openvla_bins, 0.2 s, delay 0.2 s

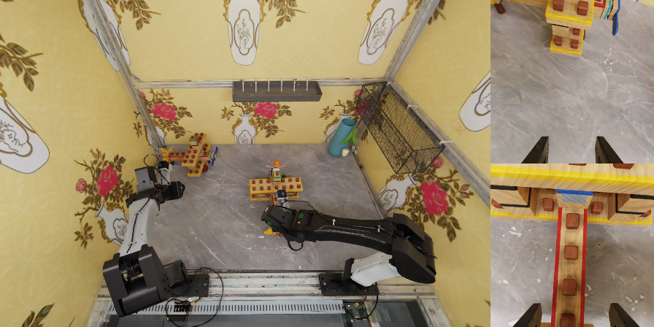R 145 209 819, -1 -1 100, 99 -12 1, 52. L -277 102 839, 20 -5 98, 97 -16 -20, 37. Camera 882, -2 -65 -76

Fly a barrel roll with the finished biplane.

127 128 133 128 128 127 150 120 137 117 113 119 126 105
